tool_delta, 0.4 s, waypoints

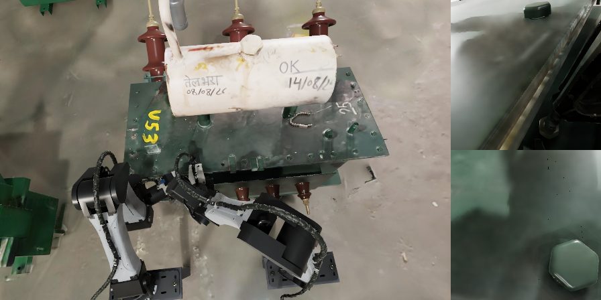R -112 841 241, -19 76 62, 98 11 17, 15. L -150 873 256, 82 22 54, 53 9 -84, 9. Camera 803, -1 92 38, 100 1 0

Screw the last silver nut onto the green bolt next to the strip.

R498500509499508498485 L500500500500500500501
